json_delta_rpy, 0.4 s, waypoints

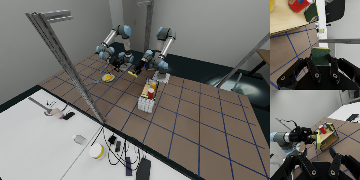R 503 10 362, -8 92 -39, 80 -18 -57, 85. L 508 138 331, 80 -17 -58, 55 -18 82, 59. Camera 1221 500 955, -60 -30 -74, -45 89 1

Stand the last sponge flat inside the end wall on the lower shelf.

{"right": {"position": {"x": -1.3, "y": 56.1, "z": -25.5}, "rotation": {"roll": 1.1, "pitch": -0.1, "yaw": -0.6}, "grip": 0.64}, "left": {"position": {"x": -0.1, "y": -0.1, "z": -0.3}, "grip": 0.22}}
